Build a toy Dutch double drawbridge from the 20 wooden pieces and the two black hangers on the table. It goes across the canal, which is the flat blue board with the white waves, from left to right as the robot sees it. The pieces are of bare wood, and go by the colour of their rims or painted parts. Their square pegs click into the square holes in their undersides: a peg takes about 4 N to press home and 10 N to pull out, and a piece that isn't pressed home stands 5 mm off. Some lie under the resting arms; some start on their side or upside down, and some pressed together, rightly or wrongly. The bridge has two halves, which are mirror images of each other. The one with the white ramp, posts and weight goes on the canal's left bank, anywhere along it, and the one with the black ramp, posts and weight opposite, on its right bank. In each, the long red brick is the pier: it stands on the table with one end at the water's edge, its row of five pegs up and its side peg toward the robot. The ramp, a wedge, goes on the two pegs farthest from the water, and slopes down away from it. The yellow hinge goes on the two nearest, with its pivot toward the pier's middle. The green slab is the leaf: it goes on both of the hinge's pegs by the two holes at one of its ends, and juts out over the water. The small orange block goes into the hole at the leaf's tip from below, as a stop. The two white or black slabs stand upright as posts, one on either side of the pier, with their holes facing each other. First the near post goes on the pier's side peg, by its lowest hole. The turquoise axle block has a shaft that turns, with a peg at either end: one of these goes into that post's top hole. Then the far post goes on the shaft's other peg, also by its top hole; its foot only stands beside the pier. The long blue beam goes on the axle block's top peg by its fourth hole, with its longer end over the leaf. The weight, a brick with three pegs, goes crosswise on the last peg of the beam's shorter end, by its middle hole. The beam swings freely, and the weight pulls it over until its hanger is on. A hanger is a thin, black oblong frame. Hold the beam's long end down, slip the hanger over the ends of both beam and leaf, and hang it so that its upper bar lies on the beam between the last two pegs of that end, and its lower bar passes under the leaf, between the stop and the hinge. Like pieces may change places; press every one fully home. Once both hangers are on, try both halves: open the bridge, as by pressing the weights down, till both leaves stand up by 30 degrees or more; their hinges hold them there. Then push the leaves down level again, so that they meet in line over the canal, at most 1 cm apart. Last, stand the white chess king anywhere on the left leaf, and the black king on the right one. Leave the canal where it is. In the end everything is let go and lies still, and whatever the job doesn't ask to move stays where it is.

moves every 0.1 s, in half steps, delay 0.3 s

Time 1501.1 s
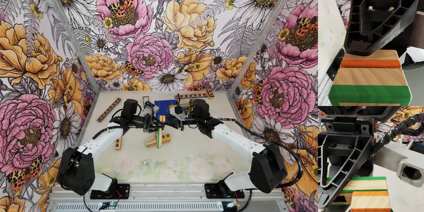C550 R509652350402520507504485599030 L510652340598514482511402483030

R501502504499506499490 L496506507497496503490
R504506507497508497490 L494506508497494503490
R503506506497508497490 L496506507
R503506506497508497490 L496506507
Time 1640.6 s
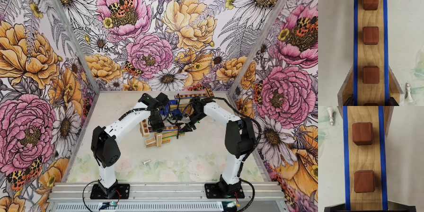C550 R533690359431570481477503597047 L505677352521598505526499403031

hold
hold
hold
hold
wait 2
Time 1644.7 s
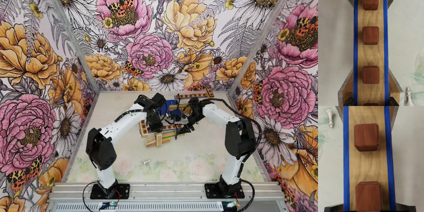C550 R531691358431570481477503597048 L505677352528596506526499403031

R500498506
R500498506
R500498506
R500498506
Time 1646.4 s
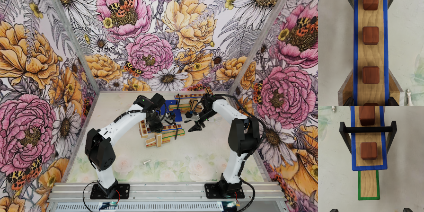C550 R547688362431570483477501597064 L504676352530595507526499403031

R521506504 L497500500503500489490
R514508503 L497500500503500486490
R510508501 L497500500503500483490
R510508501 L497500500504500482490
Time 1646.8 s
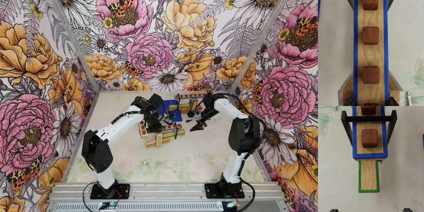C550 R550687363431570483477501597064 L504676352535593509526499403031

R510508501 L497500500503500483490
R510508501 L497500500504500484490
R510508501 L499500499501500487490
R510508501 L499500499503500489490
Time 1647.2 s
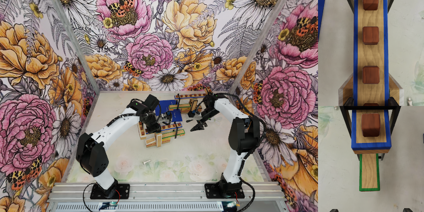C550 R550687363431570483476501597064 L504676352544589511526499403031

R508508503 L499500499501500493490
R506504503
hold
hold
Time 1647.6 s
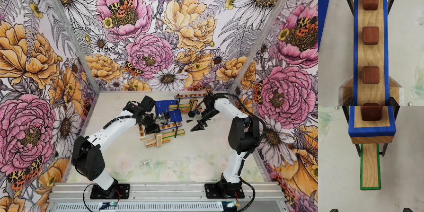C550 R551688363431570481476502597064 L503676351549586512526499403031

hold
hold
L500500500500500500526
L500500500500500500526
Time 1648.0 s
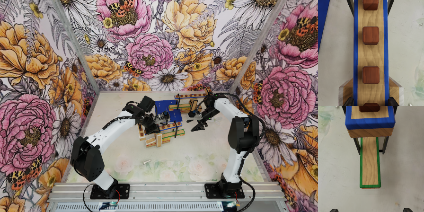C550 R551688363431570481476503597064 L503676351550586512526499403031

L500500500500500500523
L501496501
L501496501
L501496501
L489474500
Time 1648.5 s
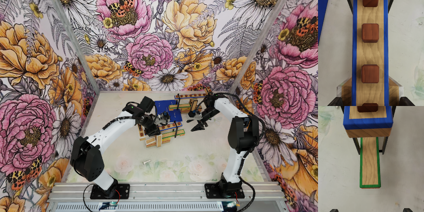C550 R551688363431570481476503597064 L503677351550586512526498404055

L477452497
L465422496511502506500
L462394493524504513500
L475382491544498524500
L480388494559490537500
L493420484547460533500
L496448484531428520500
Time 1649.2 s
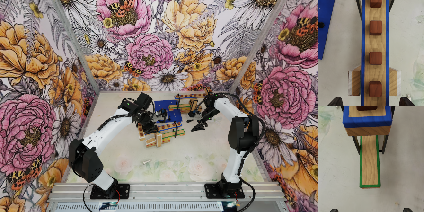C550 R551688363431570481476503597064 L498666352546587518527506404055

L492468489516404501500
L492474489511392486500
L493474487510388473500
L493476484510386465500
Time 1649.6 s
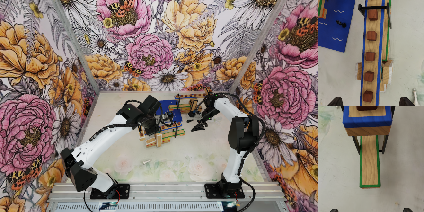C550 R551688363431570481476503597064 L502658345530587538540525412055

L494482483513388459500
L493486482513388456500
L496494479519392453500
L497498480521392451500
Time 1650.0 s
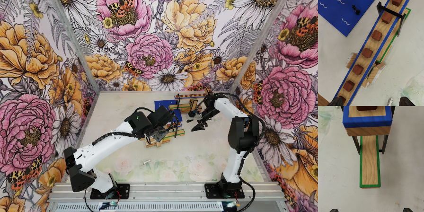C550 R551688363431570481476503597064 L505657339519584551578518441055

L501520482528396452500
L506532486535396453500
L506574494545412475500
L504604504552426493500
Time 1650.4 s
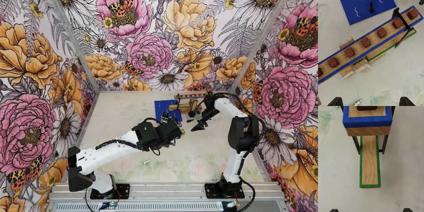C550 R551688363431570481476503597064 L507659332511578561599499483055

L491612517554448511500
L487600524552466519500
L484564541547482513500
L486538554538492507500
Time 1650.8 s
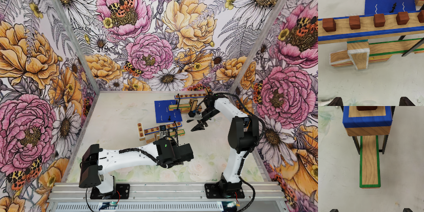C550 R551688363431570481476503597064 L509678329489568572598497518055

L494508545531496503500
L501488535525498503500
L504480521520502506500
L501482516517504509500
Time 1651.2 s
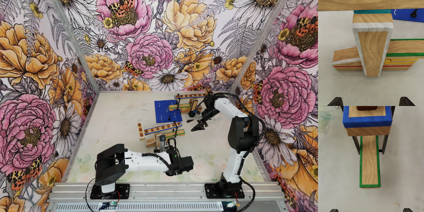C550 R551688363431570481476503597064 L506691333479558578596499526055

L499484513514504511500
L494484511514502514500
L493484510514502514500
L493484510514502514500
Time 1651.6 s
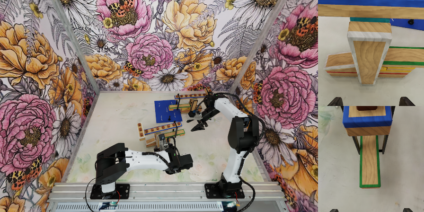C550 R551688363431570481476503597064 L507691334481557580596495526055

L493484510514502514500
L493484510514502514500
L493484510513502513500
L494486508513502513500
L494488506508502511500
L494488506507502510500
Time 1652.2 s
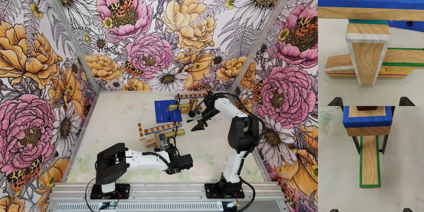C550 R551688363431570481476503597064 L507690335480555581596496526055

L496490504506502509500
L496490504506502509500
L496490504506502509500
L496490504506502509500
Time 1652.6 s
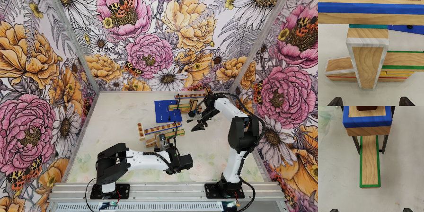C550 R551688363431570481476503597064 L507690335480553582597497526055

L496490504506502509500
L496490504506500509500
L496490504506500509500
L497492503506500506500
L500490503
L500490503
L500490503
L500490503
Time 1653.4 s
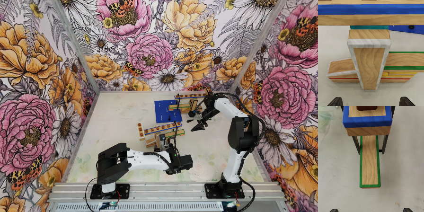C550 R551688363431570481476503597064 L506690335479552583597499526055

L494498520
L490506532
L487510538506502503500
L491508537
L500500531506504497500
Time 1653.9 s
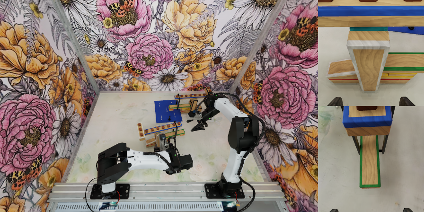C550 R551688363431570481476503597064 L505691337478552582597500526055

L506492528506502494500
L504490524506502494500
L504488518506502494500
L501490516506502494500
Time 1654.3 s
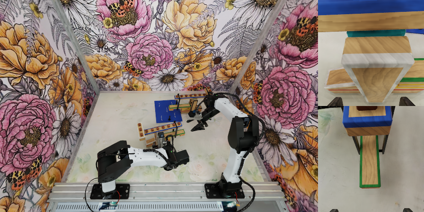C550 R551688363431570481476503597064 L503695341477552582597503526055

L500490517506502494500
L500490520506500494500
L500488517506500494500
L504484513506500494500
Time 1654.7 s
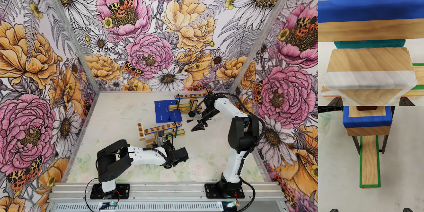C550 R551688363431570481476503597064 L503696343477552583597503525055

L504484507506500494500
L503484506506500494500
L501484504506500494500
L500484506506500494500
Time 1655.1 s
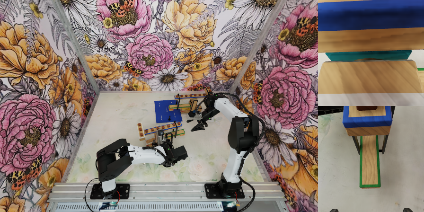C550 R551688363431570481476503597064 L503696345477551583597503525055

L500484506504500496500
L500484506506500494500
L501482504506500494500
L501482504506500494500
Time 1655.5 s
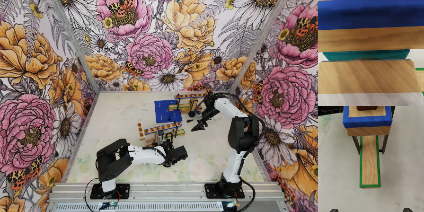C550 R551688363431570481476503597064 L503696345478551583597503525055

L501482504506498494500
L500482506506498494500
L501482504506498494500
L501482504506498494500
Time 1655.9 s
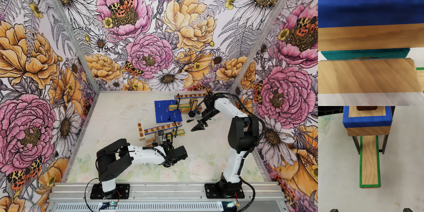C550 R551688363431570481476503597064 L503696345478551583597503524055

L500482506506498494500
L500482506506498494500
L501482504506498494500
L500482506506498494500
L500482506506498494500
L501482504506498494500
L501482504504498493500
L500482506506498494500
L500482506506498494500
L501482504506498494500
L501482504506498494500
L500482506506498494500
L500476506506498492500
L500470508507498490500
L500472508507498490500
L501472507507498490500
L503476506507500493500
L501476504507500493500
L501476504507500493500
L501476504507500493500
L501478504507498493500
L500478506507498493500
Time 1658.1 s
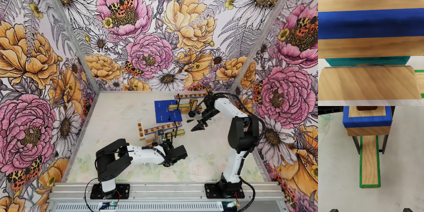C550 R551688363431570481476503597064 L503696345478551583597502525055

L500478506507498493500
L500478506507498493500
L501478504507498493500
L501478504507498493500
L501480504506500494500
L501482504504500493500
L501482504504500493500
L500484503506500494500
L500486503
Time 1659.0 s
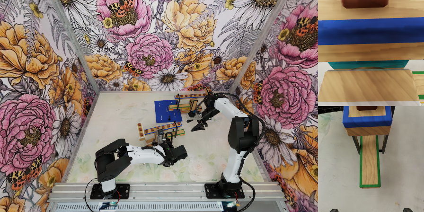C550 R551688363431570481476503597064 L503695346478551584597501525055

L499488501
L500486503
L500486503
L500486503
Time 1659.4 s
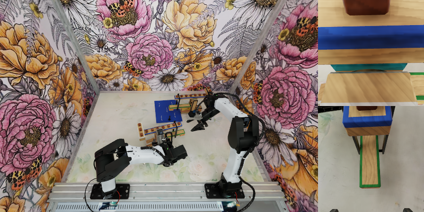C550 R551688363431570481476503597064 L503695346479550584597500525055

L500486503
L500486503
L500488503
L500492503
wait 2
L500500500500498500460
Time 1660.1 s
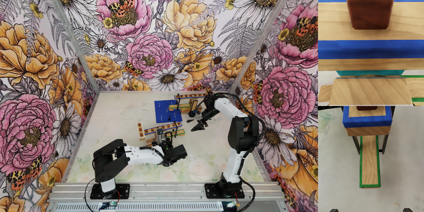C550 R551688363431570481476503597064 L503693346480549585597498525055

L500500500500498500460
L500500500500498500463
L500500500499500499470
L500500500499500499470
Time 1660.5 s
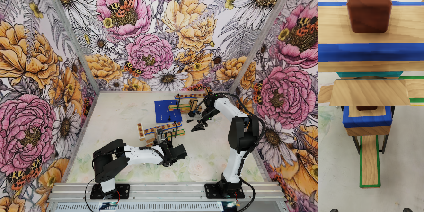C550 R551688363431570481476503597064 L503693346480549585597498524031

L500500500499500499470
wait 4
L501472504504498499490
L503442508508498497490
L499400518514496494490
L493358530520496492490
R496508507499512487500 L481358555520498489490
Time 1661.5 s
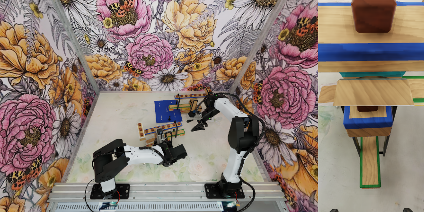C550 R551688363431570481476503597064 L503693346479549584597499525031

R490518513499524473500 L467378572517500492490
R482520527502544462500 L456414586514502497490
R474514540507560456500 L462442592510506499490
R470492558517576460500 L470462592508512497490
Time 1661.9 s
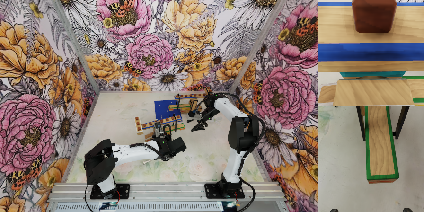C550 R552690364433572482481506598064 L498677352479547586596494527031

R470480575524586468500 L476464595510516496490
R471466582527594482500 L481458598514520492490
R470456586531598494500 L486450602518520487490
R470440583534600509500 L488444607521522485490
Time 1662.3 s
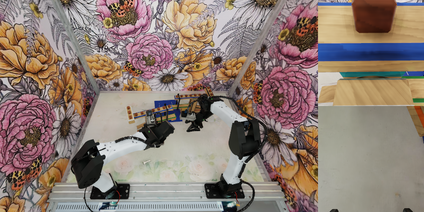C550 R547693366447585499509507599064 L486675365476549584596500528031

R466422585538598518500 L491438610524522485490
R463406579540594531500 L490442612525522486490
R464396575541590541500 L493448615527524487490
R469396562539578545500 L494460616525524489490
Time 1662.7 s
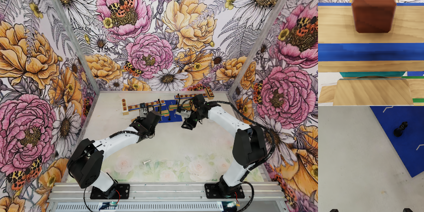C550 R542690373458587527551498586064 L476676378479551583597501524031

R472396556538568547500 L497466619527524490490
R479412547534548537500 L507480615527524490490
R483426540530530527500 L517486613530524487490
R489438531524518518500 L546490592531520486490
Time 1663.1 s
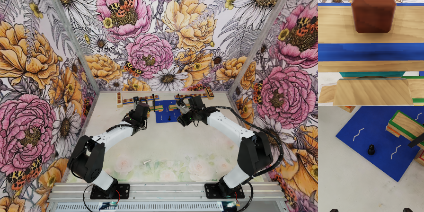C550 R538682378462578550579499561064 L466680390482553583598503520031

R489444525523510514500 L572490575531518486490
R487446521523506511500 L569460561535514485490
R487446521523504511500 L565452548531514486490
R486446520523502511500 L552450541525512486490
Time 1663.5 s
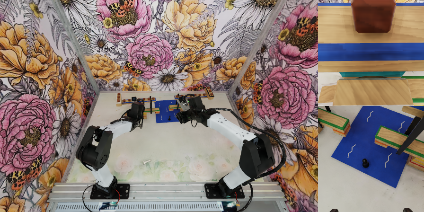C550 R538680380464574557585502552064 L463691399484556582599505516031

R484446521523502511500 L544450538524510487490
R484446521523502511500 L542450540524510487490
R486446520523502511500 L542450540524510487490
R486446520523502511500 L542450540524510487490
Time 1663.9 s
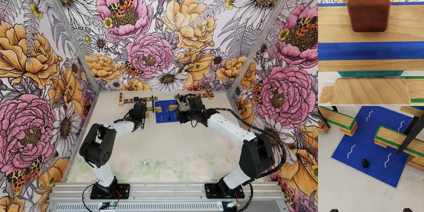C550 R538680380464574557586502552064 L466692400486554583599504514031

R486446520523502511500 L542450540524510487490
R487446521524502510500 L542450540524510487490
R487446521524504510500 L538450535524508487490
R486450520523502511500 L530450530523506489490
R486456517520502509500 L517450526521502490490
R487460516518502510500 L510450524521500490490
R487460513517500509500 L507450524521498490490
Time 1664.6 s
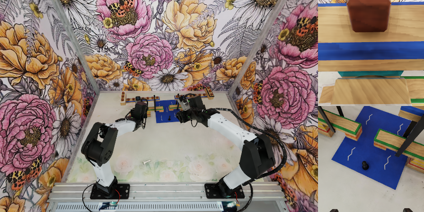C550 R538678381463572559586502551064 L470692401490553584599502510031

R489460514517500509500 L506450525521498490490
R489460514517500509500 L506450525523498492490
R489460514517502509500 L506450525523498492490
R489460514518502507500 L506450525523498492490
R489460514517502509500 L506450525521498490490
R489460514517500509500 L504450524521498490490
R487460513517500509500 L506452523520498492490
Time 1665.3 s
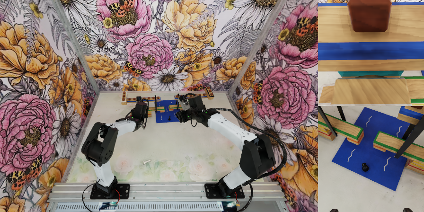C550 R538678381463572559586502551064 L471692402491553584600502509031

R489460514517500509500 L504454521520498492490
R489460514518500507500 L504454521520496492490
R489460514518500507500 L504454521520496492490
R489460514518500507500 L504456521518496493490
